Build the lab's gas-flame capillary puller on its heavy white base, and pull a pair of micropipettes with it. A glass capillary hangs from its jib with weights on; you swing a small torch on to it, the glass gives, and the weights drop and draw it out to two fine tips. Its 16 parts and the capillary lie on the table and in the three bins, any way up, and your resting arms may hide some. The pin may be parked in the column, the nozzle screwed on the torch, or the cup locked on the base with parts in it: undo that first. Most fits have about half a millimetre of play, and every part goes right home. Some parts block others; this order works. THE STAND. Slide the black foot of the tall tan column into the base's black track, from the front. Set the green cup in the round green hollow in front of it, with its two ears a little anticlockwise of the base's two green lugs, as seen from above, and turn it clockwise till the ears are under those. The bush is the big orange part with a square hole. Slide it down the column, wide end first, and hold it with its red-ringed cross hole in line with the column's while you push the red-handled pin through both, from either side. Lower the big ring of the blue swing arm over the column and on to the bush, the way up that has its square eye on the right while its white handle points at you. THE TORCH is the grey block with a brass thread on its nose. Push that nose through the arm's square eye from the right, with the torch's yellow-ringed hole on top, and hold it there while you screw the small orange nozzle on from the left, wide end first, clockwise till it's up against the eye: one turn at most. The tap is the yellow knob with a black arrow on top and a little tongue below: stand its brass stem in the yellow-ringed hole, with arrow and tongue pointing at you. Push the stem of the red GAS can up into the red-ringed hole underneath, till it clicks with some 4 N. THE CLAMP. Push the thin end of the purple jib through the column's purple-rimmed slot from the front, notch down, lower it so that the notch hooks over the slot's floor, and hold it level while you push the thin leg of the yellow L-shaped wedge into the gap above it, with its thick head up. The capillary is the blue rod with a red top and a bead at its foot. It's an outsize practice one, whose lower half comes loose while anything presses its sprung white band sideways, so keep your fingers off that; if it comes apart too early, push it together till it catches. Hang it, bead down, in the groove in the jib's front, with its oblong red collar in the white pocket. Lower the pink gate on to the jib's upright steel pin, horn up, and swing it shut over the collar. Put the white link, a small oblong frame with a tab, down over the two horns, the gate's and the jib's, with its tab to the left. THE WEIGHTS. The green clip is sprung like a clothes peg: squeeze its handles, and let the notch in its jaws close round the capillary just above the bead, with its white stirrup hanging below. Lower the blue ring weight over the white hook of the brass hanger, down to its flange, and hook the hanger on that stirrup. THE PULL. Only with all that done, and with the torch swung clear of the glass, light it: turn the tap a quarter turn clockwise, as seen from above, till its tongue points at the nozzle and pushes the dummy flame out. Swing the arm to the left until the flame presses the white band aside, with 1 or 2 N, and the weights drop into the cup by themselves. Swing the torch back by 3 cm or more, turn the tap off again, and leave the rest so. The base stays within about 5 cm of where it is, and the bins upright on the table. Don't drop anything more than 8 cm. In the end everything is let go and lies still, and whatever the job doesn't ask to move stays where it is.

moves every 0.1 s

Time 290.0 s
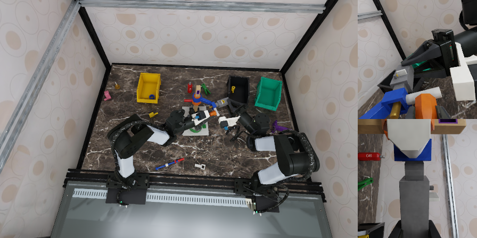C562 R553699374442497581500400497024 L535700355593500537535533412023

R496502499500501499490
R495501499
R495501499
R497500499
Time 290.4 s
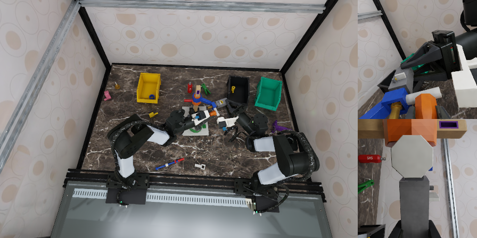C562 R551700373442497581500400497024 L535700355593500537535533412023

R497500499
R497500499
R496501498
R495501498501498499490
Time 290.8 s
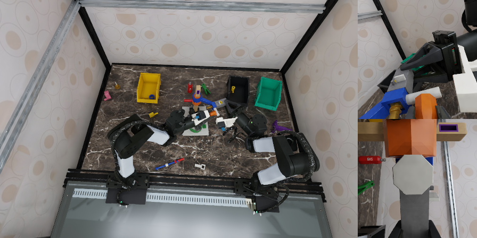C562 R550700373442497581500400497024 L535700355593500537535533412023

R494501497501497499490
R496500497501497499490
R496500498501497499490
R497500499
R499500499501499499490
R501500500
R502500501501501499490
hold
R500500500
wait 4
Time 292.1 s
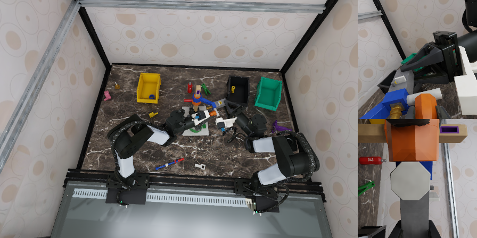C562 R550700373442498581500400497024 L535700355593500537535533412023

L492500497500501501500
L484500494500502501500
L477500493
L471499493
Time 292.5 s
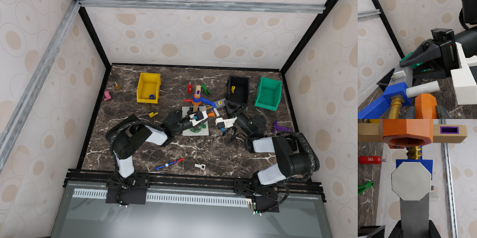C562 R550700373442497582499400496024 L532700355593501535533533412023

L472496499
L477496502
L481497503
L487499502501500500500
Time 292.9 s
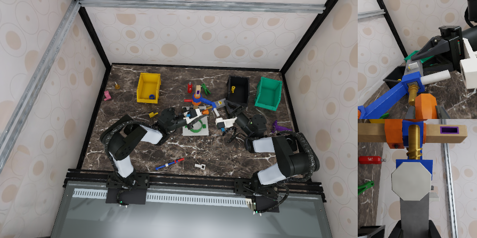C562 R550700373442497582499400496024 L526699357593500536534533412023

L490499501
L492500502
L493500505500499500500
L494501506
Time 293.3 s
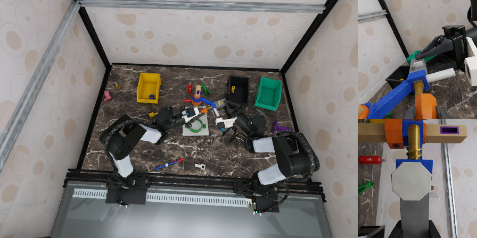C562 R550700373442497582499400496024 L524699359593499536535533412023

L495502506
L496502505
L497502504
L499501502
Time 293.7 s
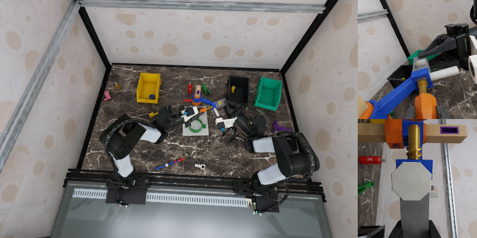C562 R550700373442497582499400496024 L524699360593500537535533412023

L499501502
L499501502
L499502502
L499502501
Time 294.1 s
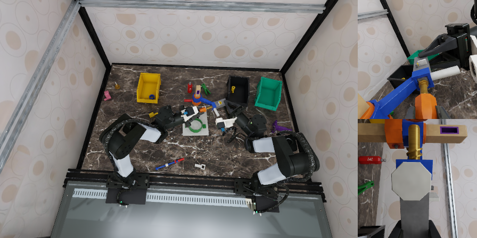C562 R550700373442497582499400496024 L523699360593500537535533412023

hold
hold
hold
L501500501501500499500
L502500502501501499500
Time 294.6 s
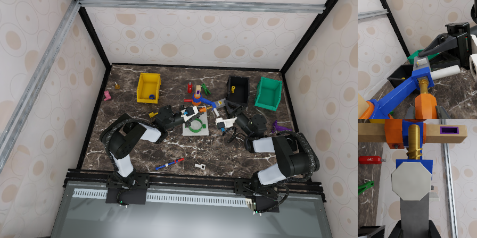C562 R550700373442497582499400496024 L524700360593500537535533412023

L503500502
L504499501
L504498500
L504498499
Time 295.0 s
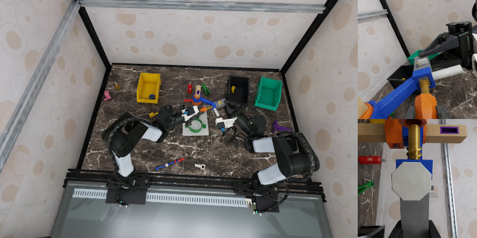C562 R550700373442497582499400496024 L524700361593499536534533412023

L504499499
L504499500
L505500500
L506499500
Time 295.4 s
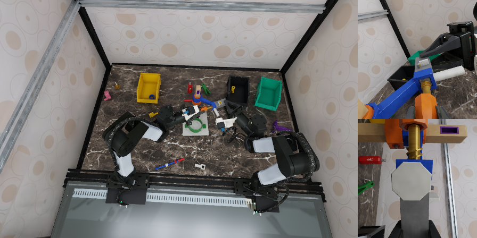C562 R550700373442497582499400496024 L525700362593499536535534412023

L506499500
L507499500
L507500499
L507500499
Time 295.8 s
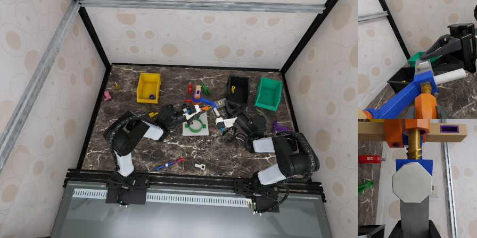C562 R550700373443497582499400496024 L526699362593498536534534412023

L505501499
L504502499
L503502500
L503502500
L502502499
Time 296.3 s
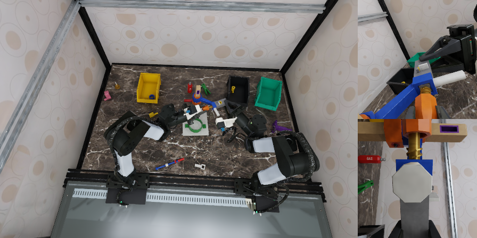C562 R550700373443497582499400496024 L527699362594498535534534412023

L502502499
L501502500
L500502500
L500502500
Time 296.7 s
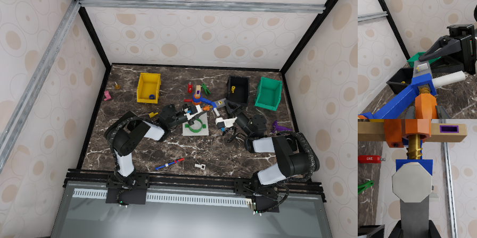C562 R550700373443497582499400496024 L527699362593498536534534412023

hold
hold
hold
hold
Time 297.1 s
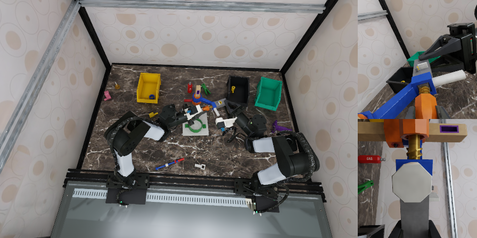C562 R550700373443497582499400496024 L527699362593499536534534412023

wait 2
L500500501
L501500502
L502500503
L503500503
L503501502
L503501501
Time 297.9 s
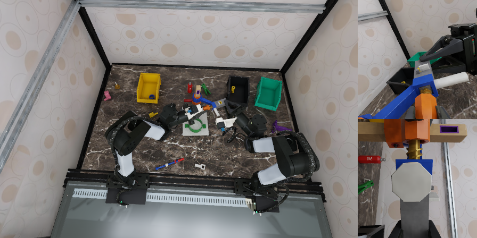C562 R550700373442497582499400496024 L528699363593498536534534412023

L503501501
L503501502
L502501502
L502501502
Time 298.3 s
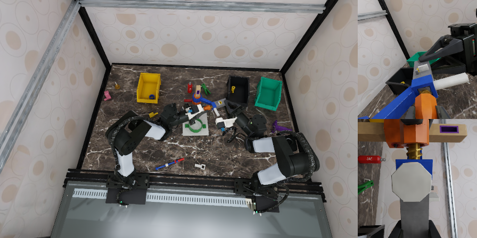C562 R550700373443497582499400496024 L529699363593499536534534412023

L501500502
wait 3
L501500501490500497500
L502500501481500493500
L501500501473501490500
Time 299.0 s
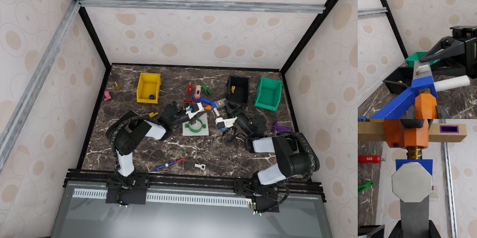C562 R550700373443497582499400496024 L529699363593499536535525410023

L501500501469501488500
L501500501467501487500
L501500501466501486500
L501500501466501486500
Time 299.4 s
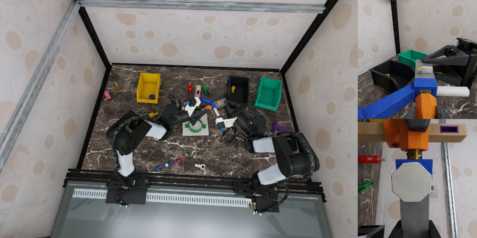C562 R550700373442497582499400496024 L530699363593499536536492407023

L501500500466501486500
L501500500466501486500
L501499500465501486500
L501499500475501490500
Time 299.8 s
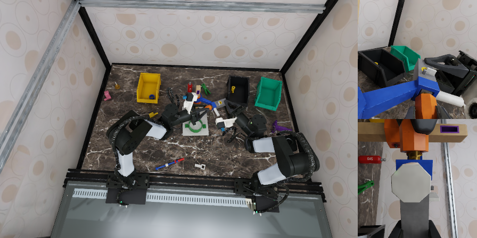C562 R550700373443497582499400496024 L530698364593499536533459415023

L501499500484500493500
L501499500492500496500
L501500500496500498500
L500499500
